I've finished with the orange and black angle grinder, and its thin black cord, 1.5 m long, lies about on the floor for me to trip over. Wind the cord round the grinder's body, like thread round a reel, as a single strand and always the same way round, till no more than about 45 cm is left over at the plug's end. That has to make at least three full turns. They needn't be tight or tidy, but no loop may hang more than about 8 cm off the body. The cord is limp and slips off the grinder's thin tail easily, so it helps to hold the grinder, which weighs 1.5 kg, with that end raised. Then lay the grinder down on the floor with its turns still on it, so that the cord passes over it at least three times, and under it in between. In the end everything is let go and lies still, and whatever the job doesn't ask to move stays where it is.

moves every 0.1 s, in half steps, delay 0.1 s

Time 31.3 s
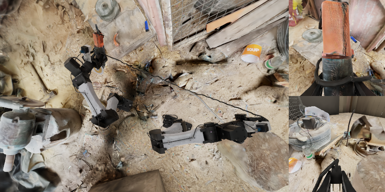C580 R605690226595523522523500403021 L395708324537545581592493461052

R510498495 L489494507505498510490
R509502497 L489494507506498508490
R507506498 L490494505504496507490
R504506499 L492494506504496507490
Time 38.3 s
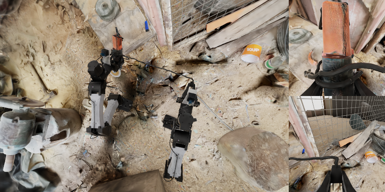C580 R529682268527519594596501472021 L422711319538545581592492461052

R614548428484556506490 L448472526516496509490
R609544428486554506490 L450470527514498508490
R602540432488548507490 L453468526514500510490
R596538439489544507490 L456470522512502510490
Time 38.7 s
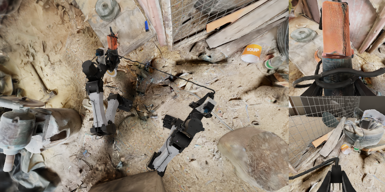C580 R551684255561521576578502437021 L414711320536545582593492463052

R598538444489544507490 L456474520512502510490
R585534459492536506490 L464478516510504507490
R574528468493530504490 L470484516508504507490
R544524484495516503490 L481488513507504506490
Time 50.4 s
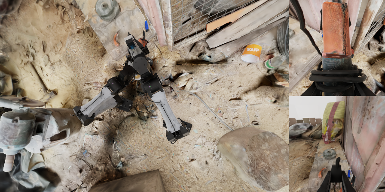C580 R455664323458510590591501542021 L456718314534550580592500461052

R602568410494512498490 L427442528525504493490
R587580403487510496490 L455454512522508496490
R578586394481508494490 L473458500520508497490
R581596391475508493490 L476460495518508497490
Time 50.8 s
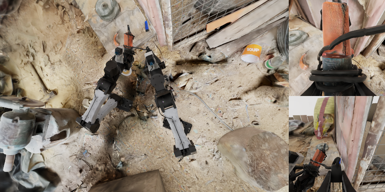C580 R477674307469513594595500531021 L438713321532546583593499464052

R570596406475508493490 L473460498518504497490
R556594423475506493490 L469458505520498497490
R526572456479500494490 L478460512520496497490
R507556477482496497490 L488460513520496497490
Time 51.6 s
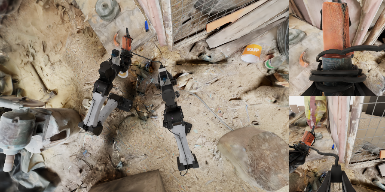C580 R490686291477525594597500524021 L435713318537548580591497459052

R495520494494496498490 L492456519522494496490
R495512494 L495454517522494496490
R497504497 L499456518522496496490
L503458520521498494490
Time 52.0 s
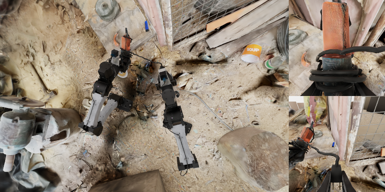C580 R490689291476528593597500524021 L433712318536547581592498460052

L505460518519498493490
L505460518519500493490
L505460518519500493490
L507460519519500493490
L507460519519500493490
R501520496494500498490 L509474513513502498490
R501538490489500497490 L510486507506506500490
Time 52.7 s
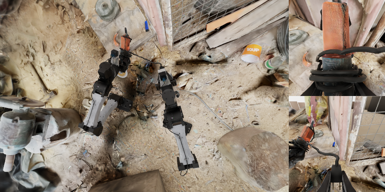C580 R490690290476528593597500525021 L433712318535547581592499461052

R501566484478498496490 L515504500498512506490
R501582482473498494490 L518518495490516512490
R501576484475498494490 L519516499491516510490
R499580481473498492490 L523518499488518511490
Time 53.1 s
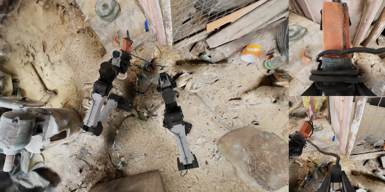C580 R490699288476537590597500525021 L432717316534555576591502459052

R500584479473498492490 L528516496488520511490
R499574481475498493490 L528502498493520508490
R501578482473498492490 L530502497491522508490
R499580481473498492490 L533506495489522509490
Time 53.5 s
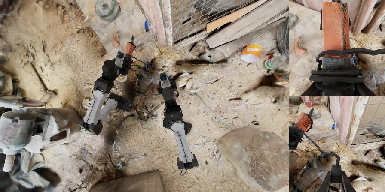C580 R491711285478549584597500526021 L432726313532567567589504454052

R499576483475498494490 L532500499489522507490
R497586480471498493490 L533508495485522508490
R497590480469498493490 L530518490483522509490
R497580482473498494490 L528516490483520507490
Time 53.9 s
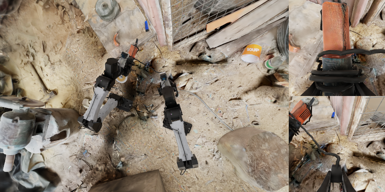C580 R492722282480560577597500526021 L434731311531575558585505447052

R496586478471496493490 L528526483478522510490
R494586477471496493490 L527534479475522513490
R494578479473496494490 L525530478476520512490
R494584477471496493490 L525536474473520513490
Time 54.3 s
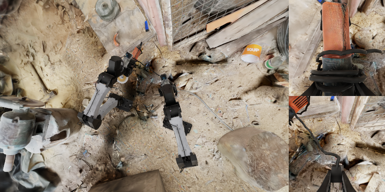C580 R492734280482571569597500526021 L436737309530583548580506440052

R495586475469496493490 L519542470468520516490
R494578477473496494490 L517540472471518514490
R494580477471496493490 L515546465468520517490
R495582475471496493490 L511552457463520518490
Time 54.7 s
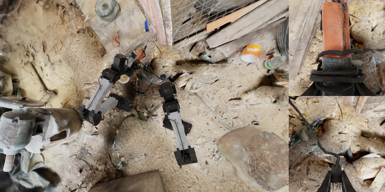C580 R493746277484580558596500527021 L439743308527588538575505434052

R494574479475496494490 L509548457463518518490
R494572484484498497490 L502562459469512514490
R492566493494498500490 L497572460474508511490
R492546500 L493562460479506508490
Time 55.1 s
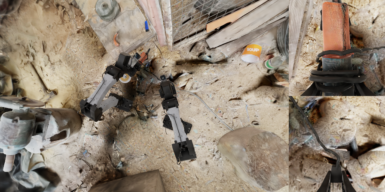C580 R493758273487587547596500527021 L441748308525592530571504430052

R490536505 L492570458477506508490
R489530509 L489576453474506509490
R490532505 L488578455474506509490
R491534502 L489578453474504509490
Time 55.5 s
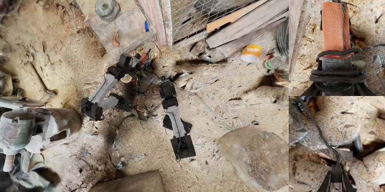C580 R493764273487587547596500528021 L441753308525592531571505429052

R493524504 L489574453474504509490
R493520504 L491566453477504508490
R493514504 L490558455477504508490
R493512502 L489556453477504508490
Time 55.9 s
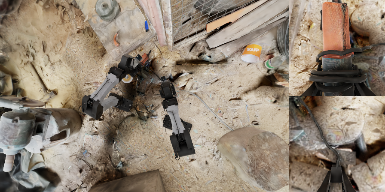C580 R493768273487587548596500528021 L441758308525592531570505429052

R492512500 L489556453474504509490
R494514498 L488558450474504509490
R495512496 L486560448472504508490
R495512496 L485562445474504509490
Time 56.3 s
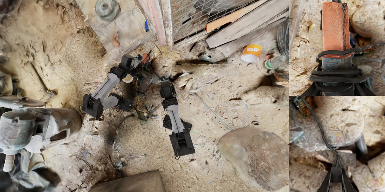C580 R493768274486586548596500528021 L442760309526591532570505429052

R493510494 L485556445472504510490
R495510494 L485550445472504510490
R495508494 L485546445472504510490
R495506496 L485544445474504509490
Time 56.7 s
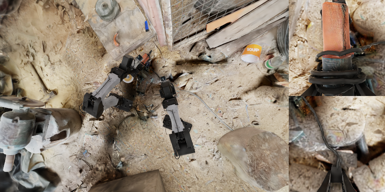C580 R492769274486587548596500528021 L442762309525591532570505429052

R495506496 L485542445474504509490
R497506497 L485544445472504508490
R497506497 L485540445474504509490
R497506497 L488534450475504507490
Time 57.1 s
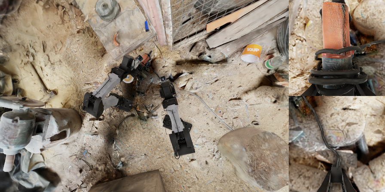C580 R492769274486587548596500528021 L441764309525592531570505429052

R497506497 L487530452477504508490
R497506497 L487530452477504508490
R497506497 L487528452479504508490
R497506497 L487528454479504508490
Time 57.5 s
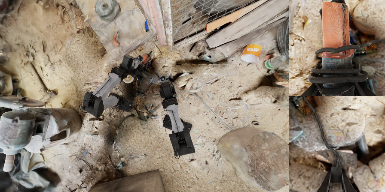C580 R492769274486587548596500528021 L441764308525592530570504429052

R497506497 L487526454479502506490
R495506496 L487532454479502506490
R497506497 L487536454479502506490
R497506497 L488540457479502506490
R497506497 L486544456479502506490
R497506497 L486544456479502506490
R497506497 L486544456479502506490
R497506497 L486544456479502506490
R497506497 L486544456479502506490
R497506497 L486544456479502506490
R497506497 L486544456479502508490
R497506497 L486544456479502508490
R497506497 L486544456479502508490
R497506497496498501522 L486544456479502508516
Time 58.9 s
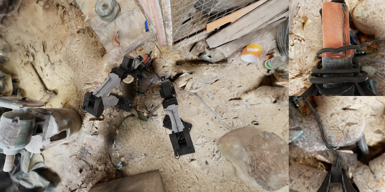C580 R492769274486587548596500528021 L441764308525592531570505429052

R497506497496498501522 L486544456479502508516
R497506497498500501519 L486544456479502508514
R502506494 L486534462481500507500
R502506492 L488526465482500505500
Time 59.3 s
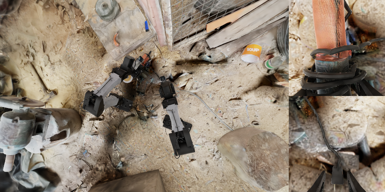C580 R492769274485586548596501529042 L442766308524593529569504428066

R502506492 L488526465482500505500
R507482485 L481504459482500505500
R509458476 L476480453482500505500
R513416464 L467438444482500505500
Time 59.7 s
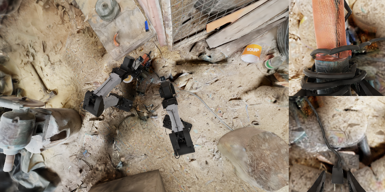C580 R492768273485587547596501529042 L441766307525593529569504428066

R510378466 L456400437484500506500
R510354474 L453374442489498503500
R511358470 L453370446491498502500
R512368466489500495500 L451376460495494503500
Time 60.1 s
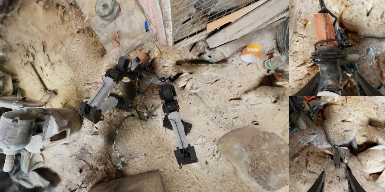C580 R492749271484585551596501529042 L441749301530592527567500425067

R512372466489500495500 L452380473499492502500
R512390468489500497500 L458400479501492502500
R509410469490500497500 L463416485503492503500
R511454472489500497500 L464456487500492506500
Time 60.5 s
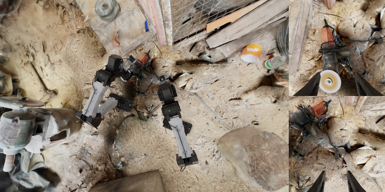C580 R493728270484585550596501529042 L439729299537588529566497425067

R509480478493500496500 L465482492497490510500
R507492483 L466498496498490512500
R504490493 L468498501500490513500
R503486497 L469496505503488511500
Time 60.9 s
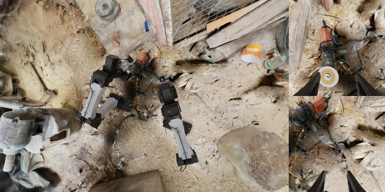C580 R493726267486588546596501529042 L439725297538589527565495424067

R502484499 L471496508503488511500
R502484501 L472496510505490510500
R501484502 L479496508504492507500
R501488502 L486498506503494505500
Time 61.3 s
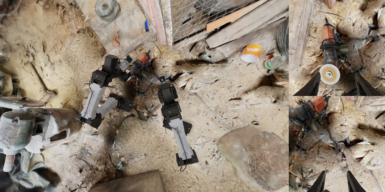C580 R494725266486588545596501529042 L436725297534590528567497426067

R501492502 L493498502
R499496502
hold
hold
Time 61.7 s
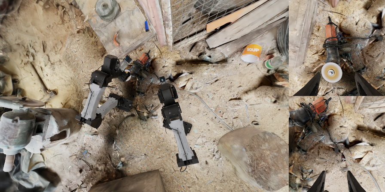C580 R494724267486587547596500529042 L435725297532590530569500427067

hold
hold
hold
hold
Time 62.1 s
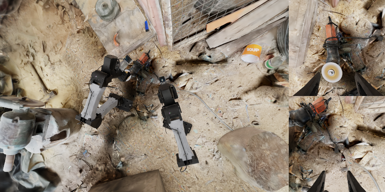C580 R494724267486587547596500529042 L435725297532590530569500427067

hold
hold
hold
hold
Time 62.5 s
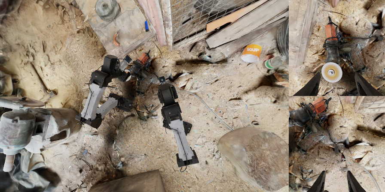C580 R494724267486587547596500529042 L435725297532590530569500427067

hold
hold
hold
hold
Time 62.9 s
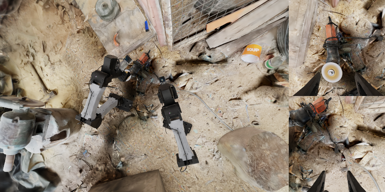C580 R494724267486587547596500529042 L435725297532590530569500427067

done
